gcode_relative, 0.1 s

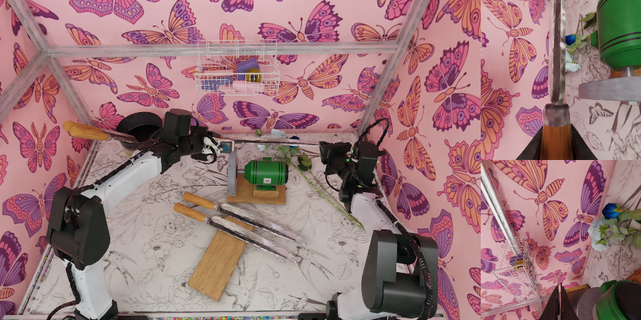R 458 -307 246, 94 27 -23, -24 1 -97, 2. L 489 17 239, 61 -61 -50, -61 4 -79, 25. Camera -119 -51 882, 63 0 -77, -1 -100 -1

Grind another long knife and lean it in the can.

T1 G91 G1 X0.0 Y0.0 Z0.0 A0.0 B0.0 C0.0 S0.0
T2 G91 G1 X0.0 Y0.0 Z0.0 A0.0 B0.0 C0.0 S0.0
